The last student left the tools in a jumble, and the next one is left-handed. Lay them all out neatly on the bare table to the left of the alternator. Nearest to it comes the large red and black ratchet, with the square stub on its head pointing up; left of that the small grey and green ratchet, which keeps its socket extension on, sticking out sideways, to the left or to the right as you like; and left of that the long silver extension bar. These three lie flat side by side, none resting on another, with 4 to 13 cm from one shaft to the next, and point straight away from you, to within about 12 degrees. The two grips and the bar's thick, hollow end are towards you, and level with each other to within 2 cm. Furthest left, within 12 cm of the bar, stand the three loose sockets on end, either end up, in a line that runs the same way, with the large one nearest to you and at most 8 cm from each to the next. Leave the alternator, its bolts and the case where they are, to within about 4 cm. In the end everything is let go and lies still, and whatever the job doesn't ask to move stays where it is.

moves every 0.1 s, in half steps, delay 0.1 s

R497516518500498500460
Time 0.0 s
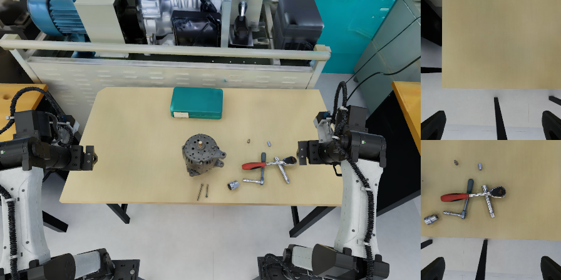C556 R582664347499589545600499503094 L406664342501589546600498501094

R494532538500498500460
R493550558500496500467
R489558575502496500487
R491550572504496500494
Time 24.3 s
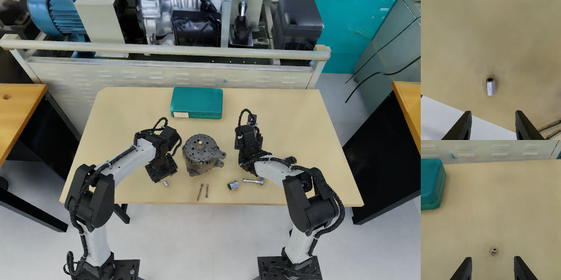C556 R543709399518550585598497481041 L459724354501600499585499553043

R509524514492516510500
R510524506492514506500
R508520502494512504500
R508520502496512504500
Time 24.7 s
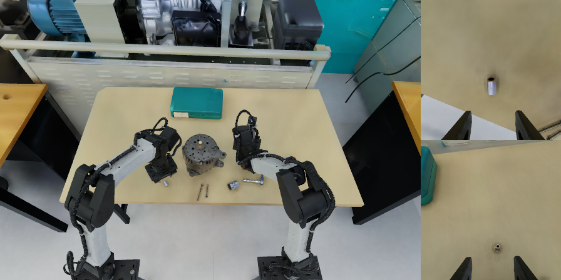C556 R543717400520556581597500476041 L459724354501600499585500553043

R508518502496512502500
R508510502498510500500
R506504502498508498500
R506500504500508498500
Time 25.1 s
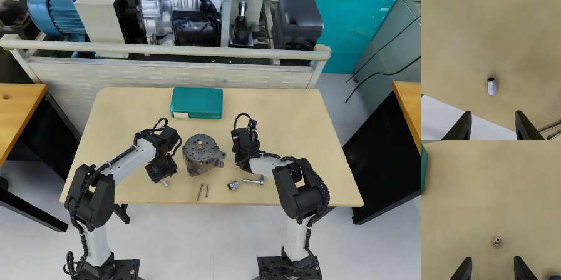C556 R544722399521559578596501473041 L459724354501600499585500553043

R506500504500508498500
R506500504500508498500
R506498504500508498500
R506492504502508496500
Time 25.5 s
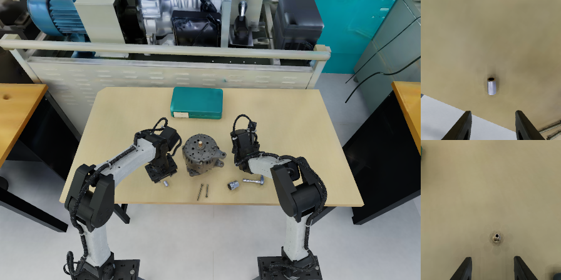C556 R544726399522560577596501471041 L459724354501600499585500553043

R506486504502506496500
R506482506502506496500
R504482506502506496500
R504480506502506496500
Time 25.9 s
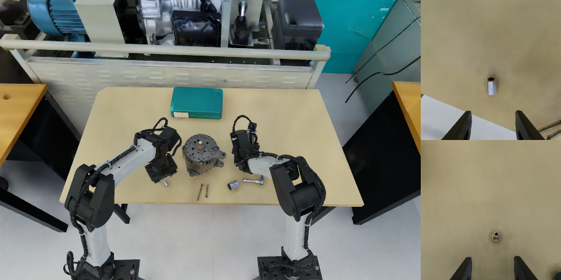C556 R544726399522561576596502471041 L459724354501600499585500553043

R504482506504504494500
R504484504502504496500
R504490500
R502492500
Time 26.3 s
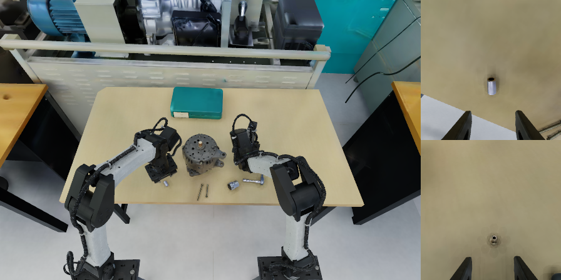C556 R545725399525560576595500469041 L459724354501600499585500553043

R502494500
R500496500
R498494500
R498494500
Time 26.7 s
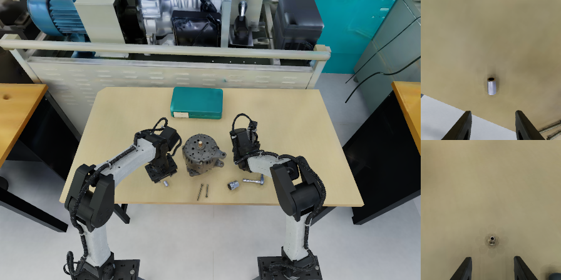C556 R545725399526560576595500468041 L459724354501600499585500553043

R498494502
R500494502
R500494502
R498494502
R498496500
R498496500
R498496502
R498496502
R498496502
R498496500
R498496500
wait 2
L500506500490500494494
L500514498479502487494
L500522498467504480500
L496522496459504474500
L494524494455504472500
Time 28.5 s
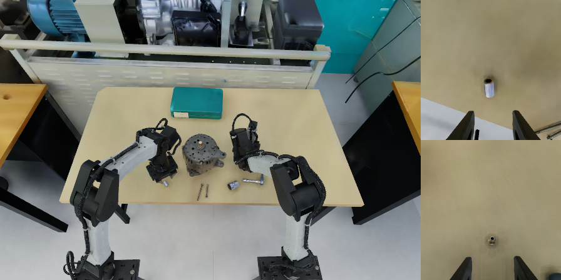C556 R545725399526560576595500468041 L459728355507599487585501553037

L497522486455506472500
L501512482465506478500
L503508480477506483500
L501502484485504489500
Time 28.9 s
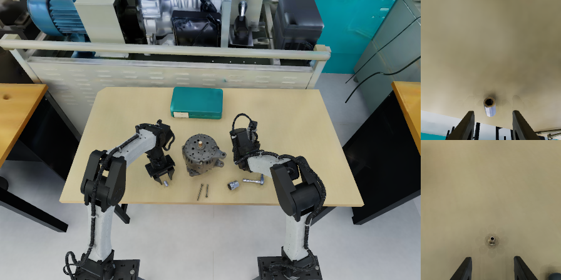C556 R545724399526560576595500468041 L459734354516594470586502551037

L500504490490502490500
L496512492490500494500
L494514494490500494500
L494514496492500494500
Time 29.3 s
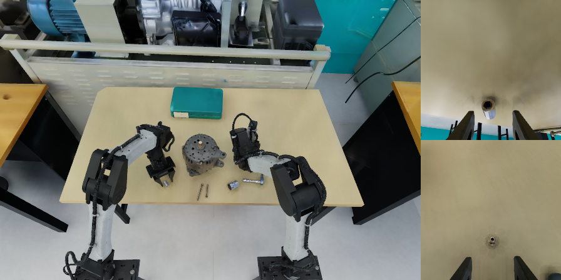C556 R545724399526560576595500468041 L460735354518593467587501550037

L494512496494498494500
L496506498496498496500
L496504498496498496500
L496504498
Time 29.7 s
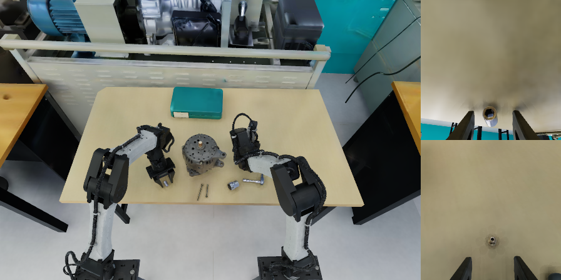C556 R545724399526560576595500468041 L460736353519592466587501550037

L496504498
L496504498
L496504500
L494504500
L494504498
L496504498
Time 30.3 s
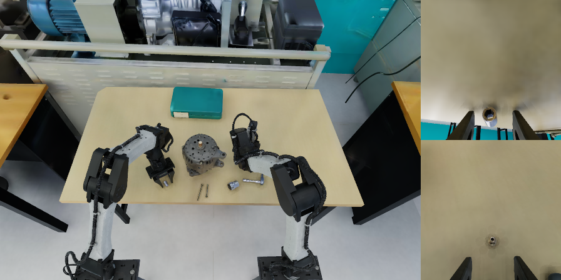C556 R545724399526560576595500468041 L460736353521591465586500551037

L496504498
L496504498
L496504498
L496504498
L496504498
L496502498
L498502498498500502463
L498502498498500502463
